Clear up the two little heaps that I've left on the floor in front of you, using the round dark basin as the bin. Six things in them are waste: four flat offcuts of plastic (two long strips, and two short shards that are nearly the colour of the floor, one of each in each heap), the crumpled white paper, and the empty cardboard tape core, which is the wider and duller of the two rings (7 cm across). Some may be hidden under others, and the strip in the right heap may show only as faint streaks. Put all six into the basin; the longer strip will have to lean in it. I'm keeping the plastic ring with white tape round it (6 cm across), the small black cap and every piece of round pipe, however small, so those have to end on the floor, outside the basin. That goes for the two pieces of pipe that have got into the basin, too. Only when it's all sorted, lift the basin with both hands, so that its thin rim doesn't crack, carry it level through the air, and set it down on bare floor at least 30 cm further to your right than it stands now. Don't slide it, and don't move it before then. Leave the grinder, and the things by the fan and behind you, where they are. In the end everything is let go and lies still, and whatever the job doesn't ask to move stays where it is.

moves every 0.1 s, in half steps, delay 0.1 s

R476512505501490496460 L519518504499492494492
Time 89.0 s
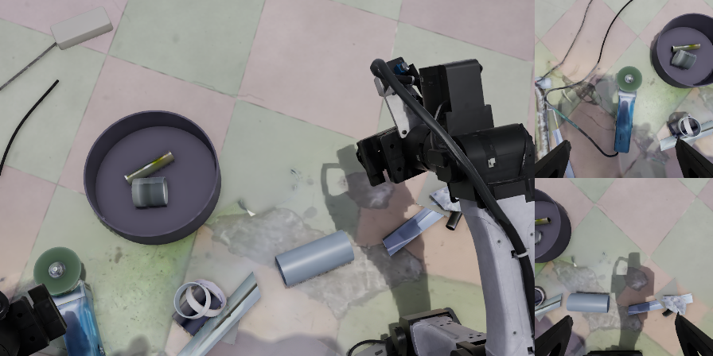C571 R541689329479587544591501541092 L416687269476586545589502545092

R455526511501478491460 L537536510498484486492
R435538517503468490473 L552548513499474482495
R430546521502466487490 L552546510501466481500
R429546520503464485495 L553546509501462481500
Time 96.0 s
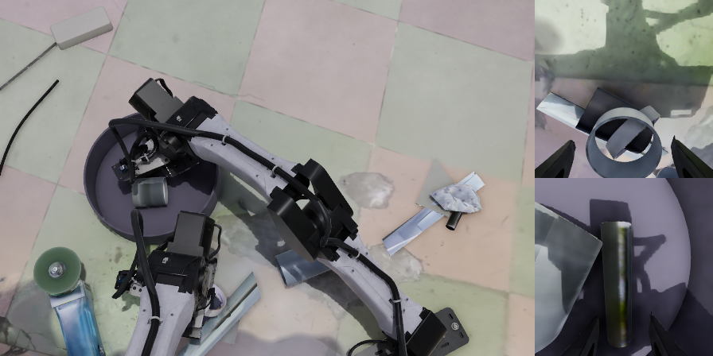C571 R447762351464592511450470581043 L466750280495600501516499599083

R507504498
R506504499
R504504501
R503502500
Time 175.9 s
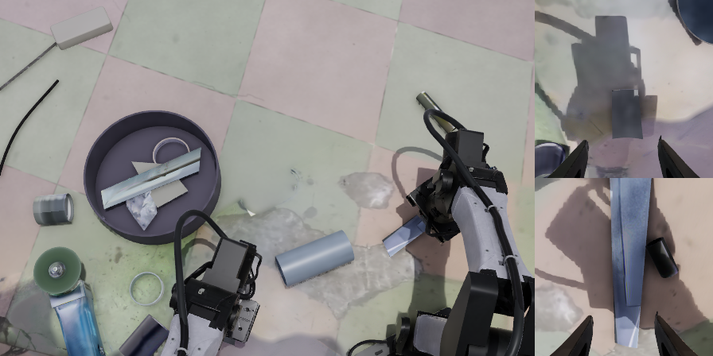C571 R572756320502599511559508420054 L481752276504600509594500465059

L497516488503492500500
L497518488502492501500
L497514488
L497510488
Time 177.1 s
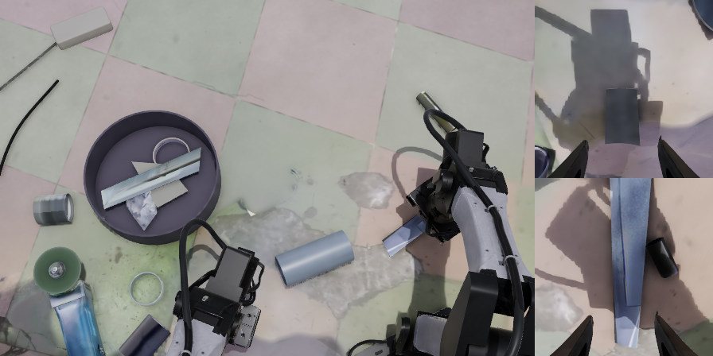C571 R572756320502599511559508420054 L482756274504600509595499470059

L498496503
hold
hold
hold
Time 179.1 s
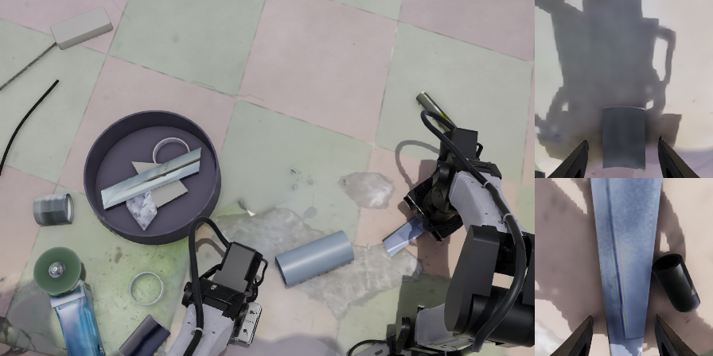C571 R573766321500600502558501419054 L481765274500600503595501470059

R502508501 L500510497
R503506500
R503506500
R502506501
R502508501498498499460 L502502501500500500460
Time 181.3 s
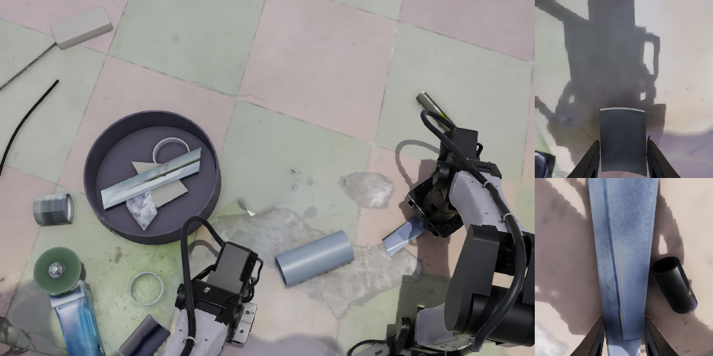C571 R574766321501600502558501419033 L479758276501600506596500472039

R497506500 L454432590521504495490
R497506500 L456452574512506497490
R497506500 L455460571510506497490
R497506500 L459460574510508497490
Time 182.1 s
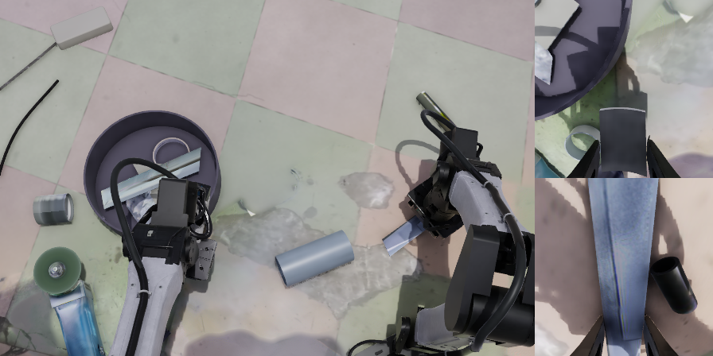C571 R574766321501600502558501419033 L464745301501599517597503475039

R497506500 L459460574512506494490
R497506500 L457460575512506494490
R497506500 L459460574512504494490
R497506500 L459472574512504494490
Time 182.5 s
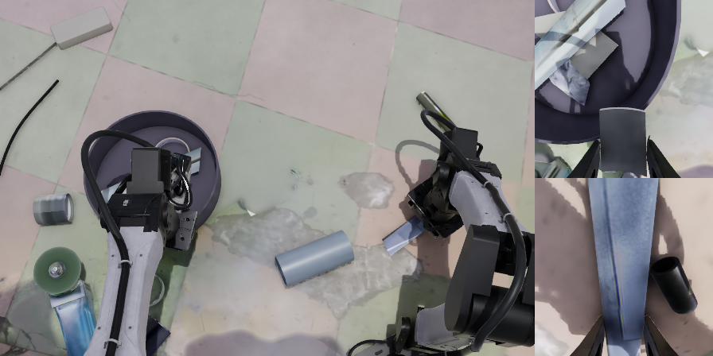C571 R574766321501600502558501419033 L456741313502598520597503476039

R497506500 L460482572512504497490
R497506500 L463508565511506495490
R497506500 L467528555511504495490
R497506500 L480518537511506495490
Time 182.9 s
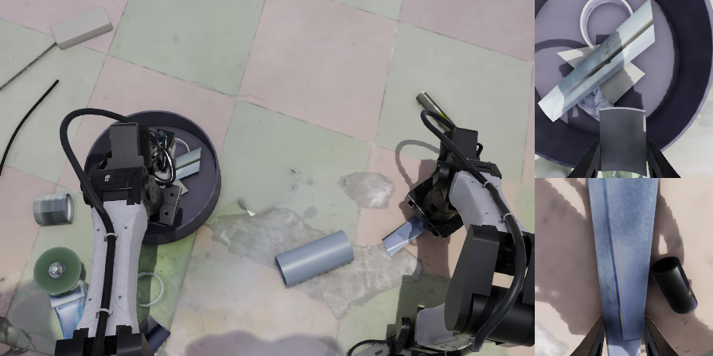C571 R574766321501600502558501419033 L449743323502597524597504477039

R497506500 L489520522506504495490
R497506500 L495522514504504495490
R497506500 L496534509499504494490
R497506500 L494542501495504494490
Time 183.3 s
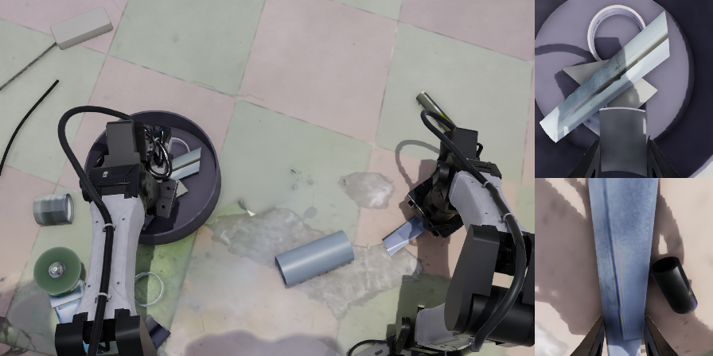C571 R574766321501600502558501419033 L448748328502596526597504476039

R497506500 L497538498496504495490
R497506500 L495528496498504496490
R497506500 L497520498498502496490
R497506500 L497518498498502496490
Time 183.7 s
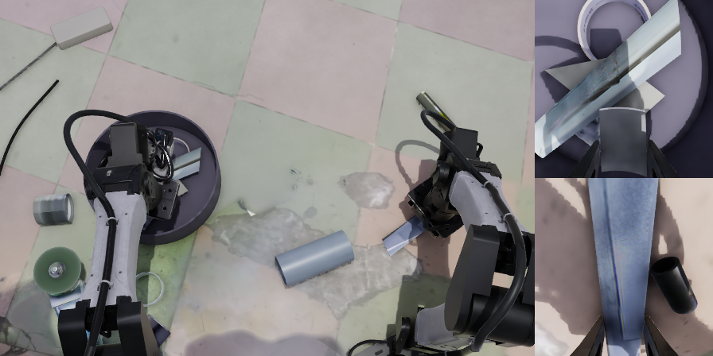C571 R574766321501600502558501419033 L447753328502597524597503476039

R497506500 L497520498498502496490
R498506499 L497520498496502495490
R497506500 L496520495496502495490
R497506500 L497514498
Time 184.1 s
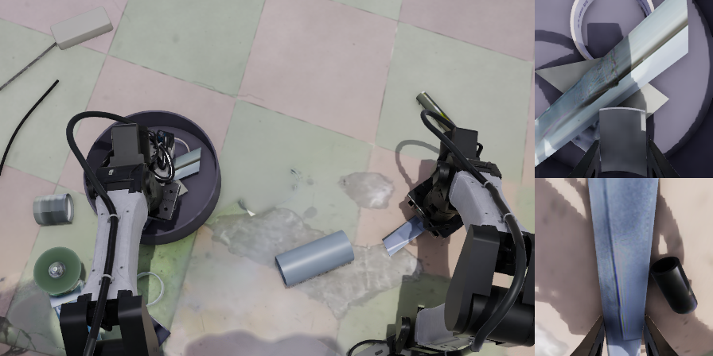C571 R574766321501600502558501419033 L447756328503598522597503476039

R498506499 L497504498
R497506500
R497506500
R497506500
R497506500 L496500499
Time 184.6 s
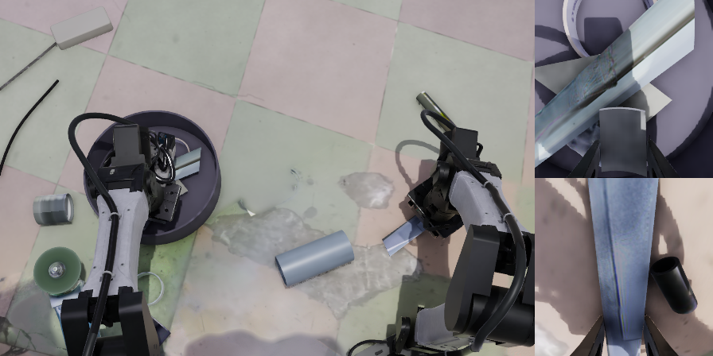C571 R574766321501600502558501419033 L447758328503598521597502476039

R497506500
R498506499
R498506499
R497506500
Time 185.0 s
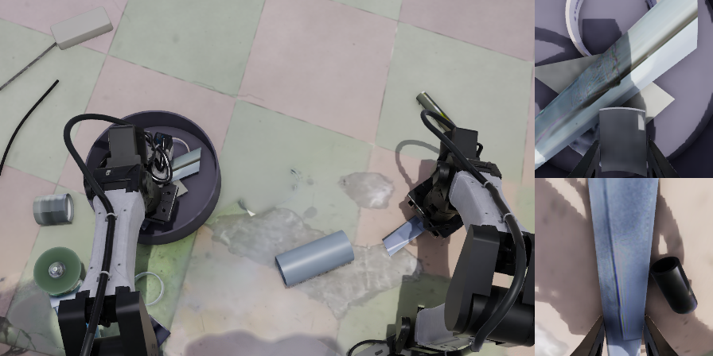C571 R574766321501600502558501419033 L447758328505598521597501475039

R497506500
R497506500
R497506500
R497506500
R497506500
R497506500
R498506499
R497506500
R497506500
R497506500
R497506500
R497506500
R497506500
R497506500
R493476502507498500490 L500498500500500500514
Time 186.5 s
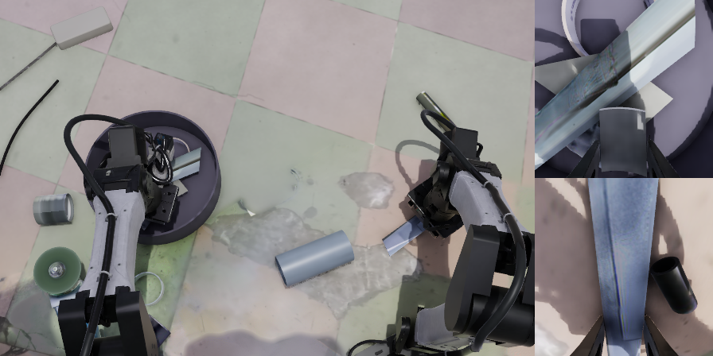C571 R574766321501600502558501419033 L447758327505598521597500475039

R486448505517496497490 L500498500500500500513
R484426508522496496490 L500498500500500500510
R474414508518486499490 L500486500503500500500
R466414510512474501490 L500474500504500501500
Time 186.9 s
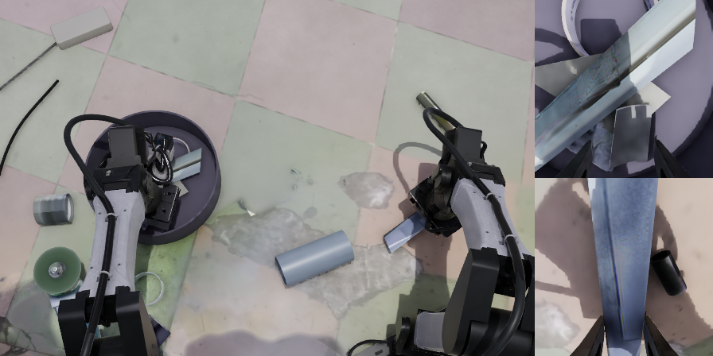C571 R573759322503600509559505419033 L447758327505598521597500475051

R452414522512466504490 L487450498512500501500
R442412532515460503490 L475428494516500502500
R427424529514456505490 L455416490519490501500
R420434525514456505490 L445418487519482501500
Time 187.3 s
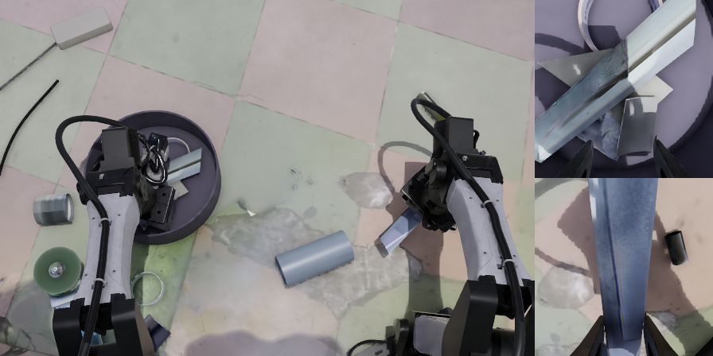C571 R566749322501600510571507430033 L444754327504597525597502477051

R412446522514458505490 L440434481516476502483
R410454521514460505490 L438448480514472501483
R408460517512460507490 L434454479514468501492
R408464517512462507490 L429454478514466501500
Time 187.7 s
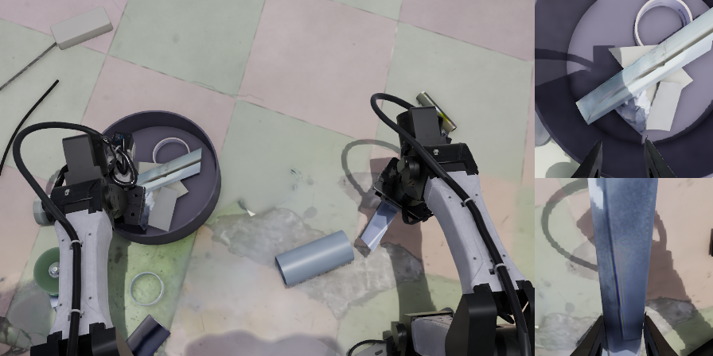C571 R553744325496599513585510448033 L434745324500595533599504488035

R407468516511460505490 L428454477514466501500
R405470518511460505490 L428454477516466499500
R405472518511460505490 L428454477517466500500
R403472521512462507490 L429456475517468500500
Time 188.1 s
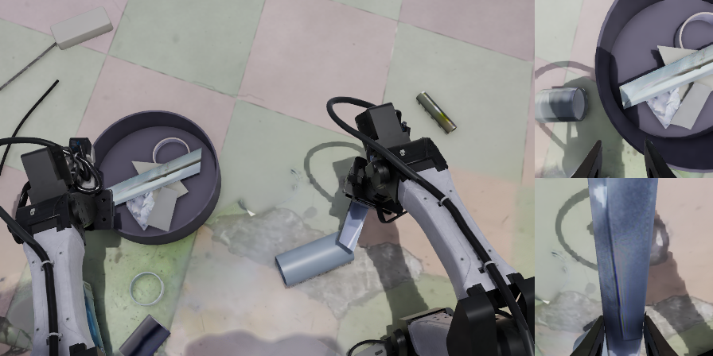C571 R539741326492599515594513467033 L421739320494592539600504506035

R403472521512462507490 L429458475517468497500
R403472518512460507490 L429462475517468497500
R403472518514460508490 L449476482515474496500
R401472517515460506490 L471490489512480497500
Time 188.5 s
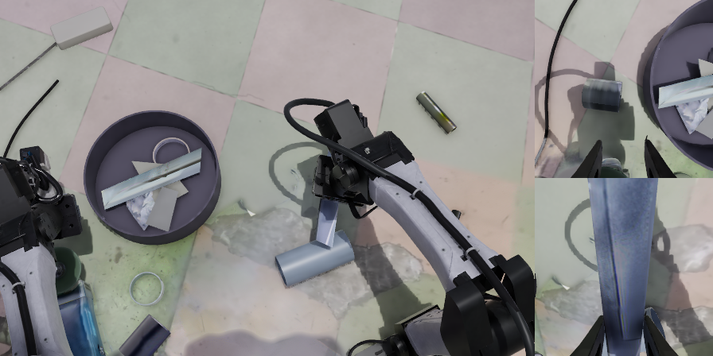C571 R524740328487598517598515487033 L408735316486589544597503524035

R401470517515460506490 L494492495508490496500
R401470514514458505490 L503490500505494496500
R402470515515458506490 L502484501507496498500
R399472516516458505490 L502484501506498499500
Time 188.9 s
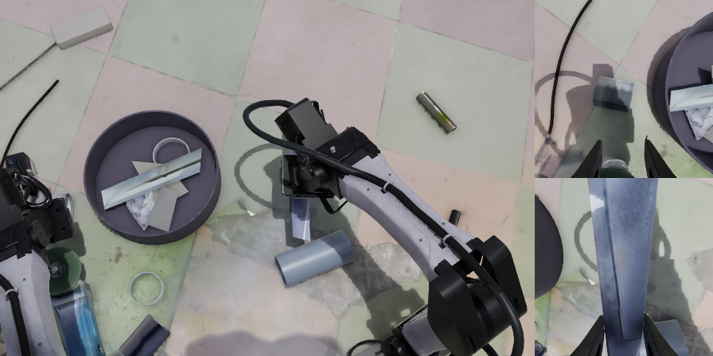C571 R510738330482596519598517508033 L405736315485588545596502529035

R401472514516458505490 L503484500
R401472514516458505490 L503484500
R402472513516460505490 L503484500
R400470511519460504490 L502490501
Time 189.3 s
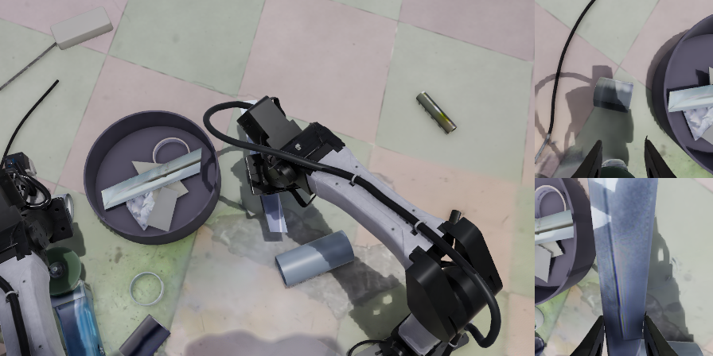C571 R495737332476595520594517529033 L405735315485587547595501530035

R400470511519458504490
R400470511519458504490
R399472513520458503490
R400472511520458503490
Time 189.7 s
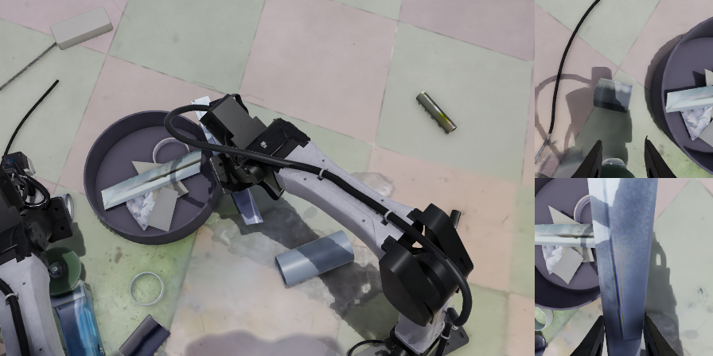C571 R481735334471593522586516548033 L405734315485587547595500530035

R399472510520460503490
R401472510523460502490
R404474509523460502490
R414476506522464501490
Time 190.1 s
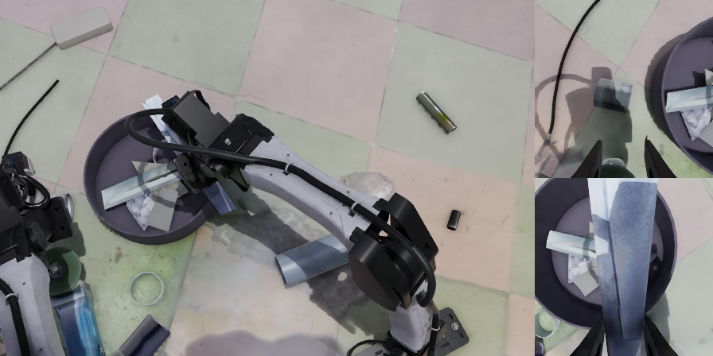C571 R465733336465591523575512565033 L405734315485587547595500530035

R432478505517470500490
R443480503516476499490
R450482501513478499490
R454486499513480499490
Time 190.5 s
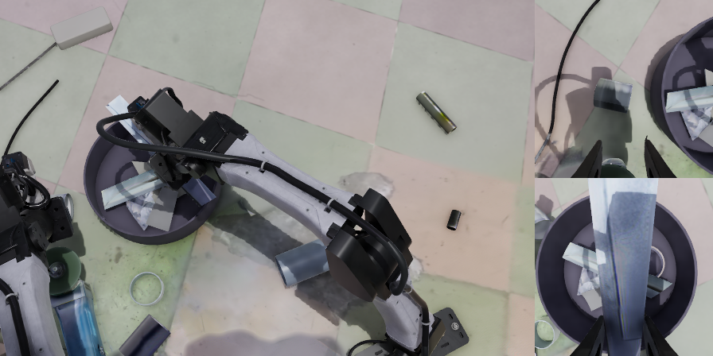C571 R455732338461589525565507576033 L405734315485587547595500530035

R460488498510482500490
R465488497510484500490
R469486495507486500490
R473490493507488500490
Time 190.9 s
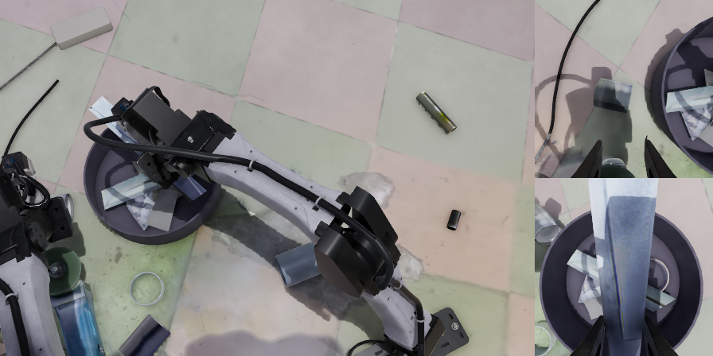C571 R450732339460588525559504580033 L405734315485587547595500530035

R473494493507488500490
R473498493507488500490
R472498494509488501490
R476492495508490503490
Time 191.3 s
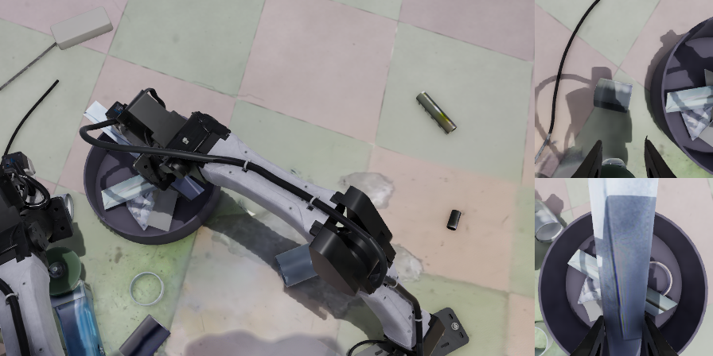C571 R449734339460588525556502583033 L405734315485587547595500530035

R481486496506492502490
R485488494504494501490
R485488494503496502490
R485488494
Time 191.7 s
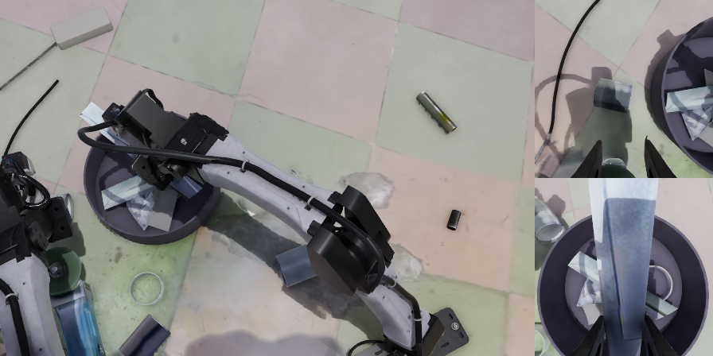C571 R447734339459588525554501584033 L405734315485587547595500530035

R488490493
R492492497
R497498498
hold
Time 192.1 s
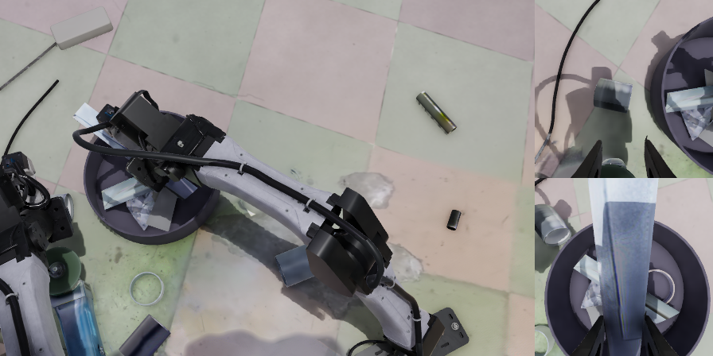C571 R446732338457587526553501585033 L405734315485587547595500530035

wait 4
R501520498498500496490
R503540500496500492490
R504566498494500488490
R506576499492500487490
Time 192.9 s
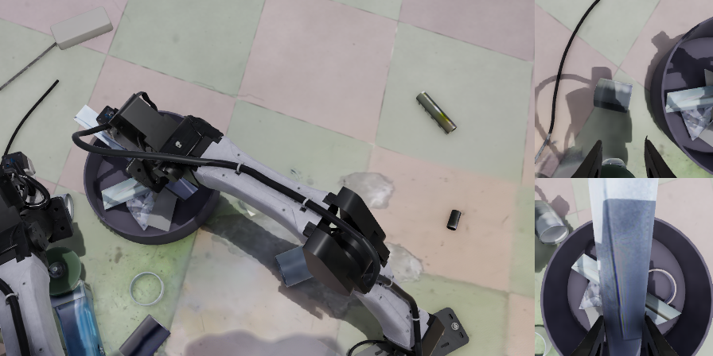C571 R446735338459588525553500585033 L405734315485587547595500530035

R507574498494500488490
R507566498494498491490
R508552496496498492490
R509548494494498491490
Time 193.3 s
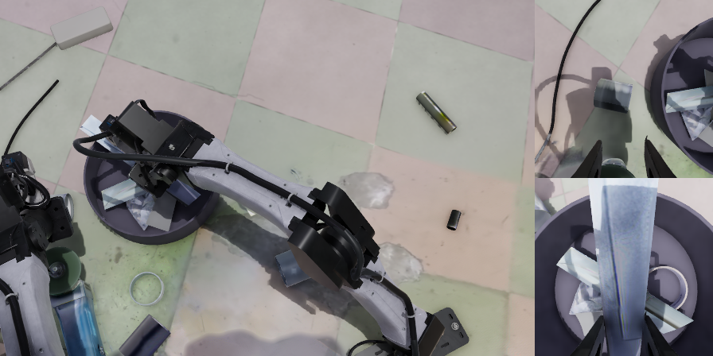C571 R445744338464590522553500585033 L405734315485587548595501530035

R509546494494500491490
R509544494495500494490
R508538496495500494490
R508534496496500495490
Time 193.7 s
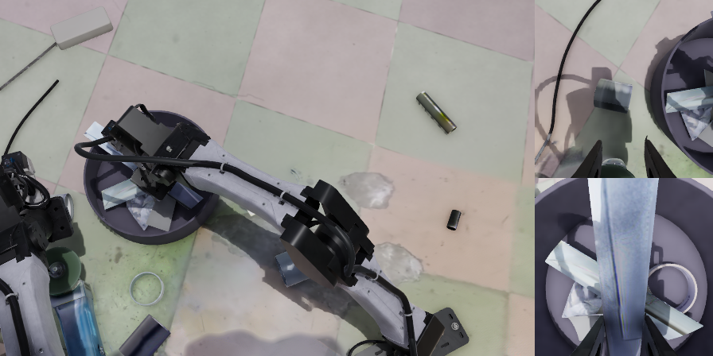C571 R446749338466592521552500585033 L405734315485587548595501530035

R508536496496500495490
R508536496496500495490
R508534496496500495490
R509530494496500495490
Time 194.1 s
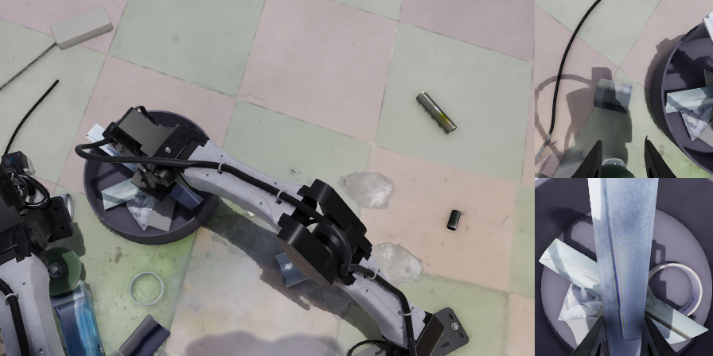C571 R446751338467592520552500585033 L405734315485587548595501530035

R511526495
R508520496
R508520496
R508520496
R508520496
R508518496
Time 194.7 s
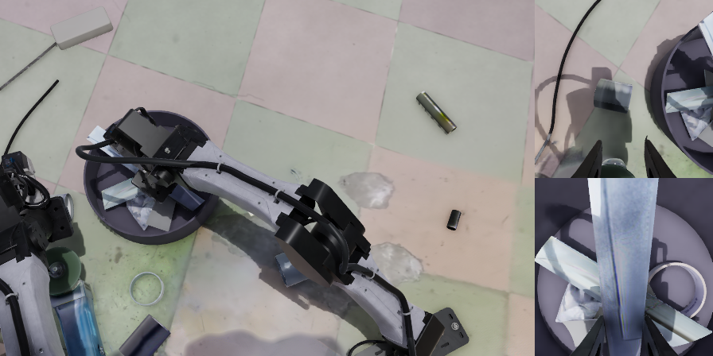C571 R446753338468593519552500585033 L405734315485587548595501530035

R507512498
R503506500
hold
hold
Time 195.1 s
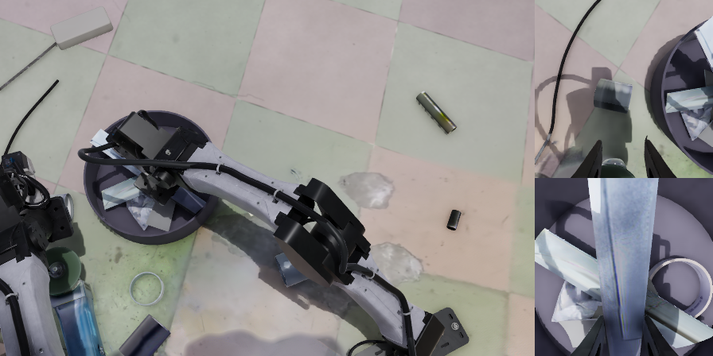C571 R447755337469593519552500585033 L405734315485587548595501530035

hold
R502502501500500500514
R502502501500500500513
R503500500500500500510
hold
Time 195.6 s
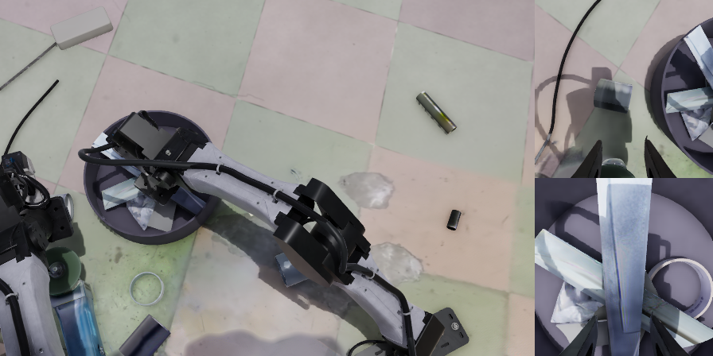C571 R447755337469593519552500585045 L405734315485587548595501530035

hold
R499496502
R499496502
R499496502
R502470504502500504500 L516510519503494500500
R505446506504500508500 L532520538507488500500
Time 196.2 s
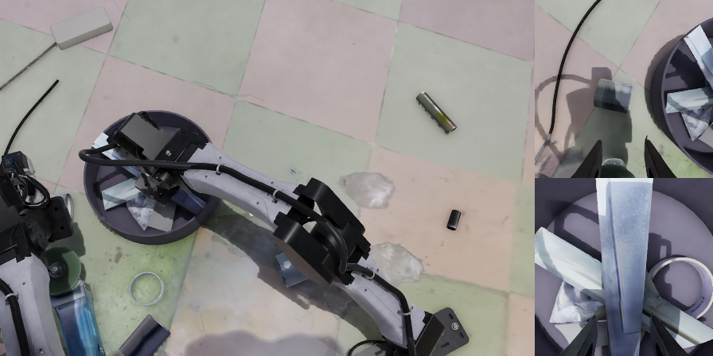C571 R447756337469593519552500585045 L405734316484586548595500530035

R523434519504510508500 L544534555507484500500
R539422528502518507500 L558552552504480498500
R553414539500528507500 L554566544501476496500
R559420548496538505500 L538566523498476496500
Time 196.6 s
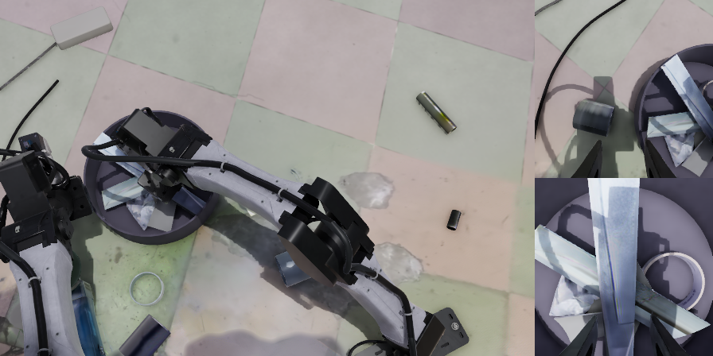C571 R450753339470594519555500584045 L412734327481582555594499534035

R558430550495544504500 L522566504495480496500
R553434553498548503489 L508552489494484498500
R544436552499548504489 L503540485494488498500
R534444542501540506494 L506532485494492498500
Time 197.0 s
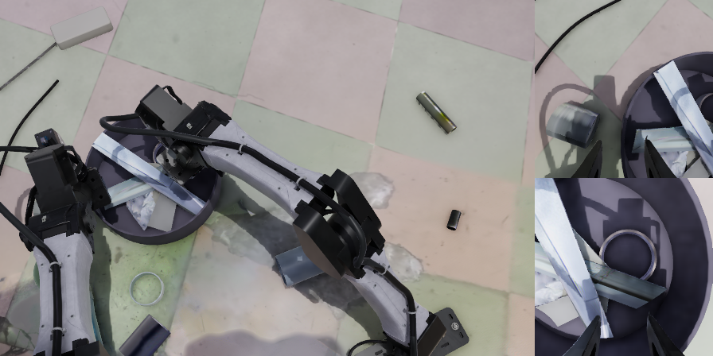C571 R462748345479596519572502570035 L415740330477581554591498542035

R527456537504534505500 L508530486493496500500
R526466532502530504500 L508530486493498500500
R525466530500528503500 L509530487493498500500
R522464531503526502500 L507526490
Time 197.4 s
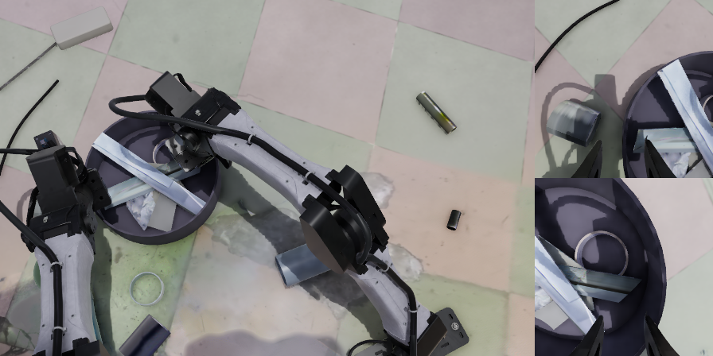C571 R465746349482596520580502560034 L415741330476581553590498543035

R519470529503524502500 L505516494
R515480521502518501500 L502508497
R513488519502518501500
R512492521502520501500
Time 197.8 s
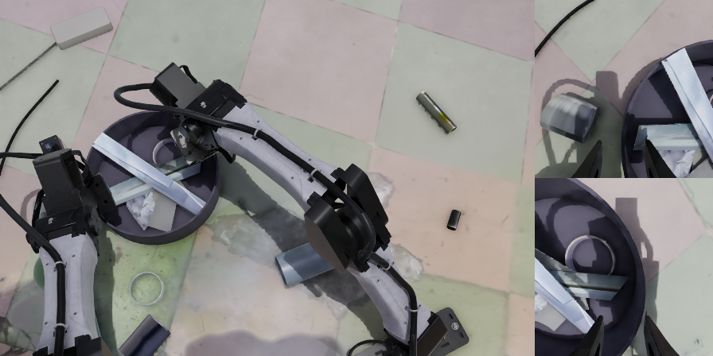C571 R468744351484596522584502554034 L416743329476583551590499544035

R515498521500520500500
R513500519500518500500
R510496517500514500500
R506492512503510500500
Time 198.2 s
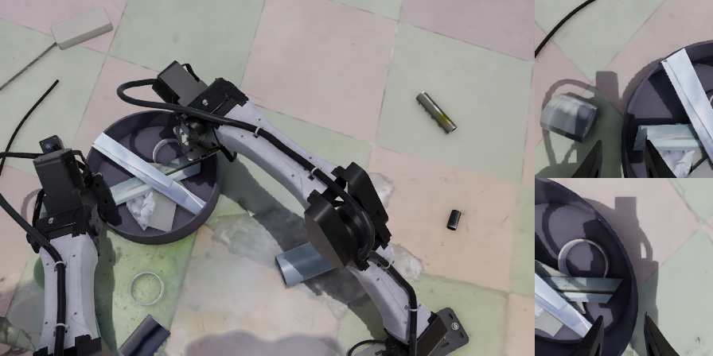C571 R469745352486597522588502548034 L416743329476582551590499544035

R505490511503508500500
R505490511503508500500
R503490510502506501500
R501490508
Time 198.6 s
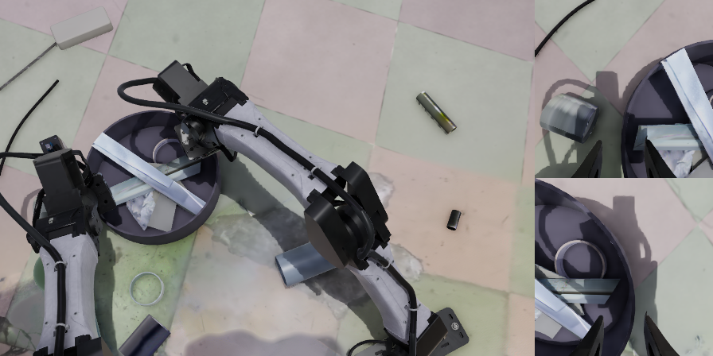C571 R470745353486596523589502547034 L416743329476583551590499544035

R502494507
R504498505
hold
hold
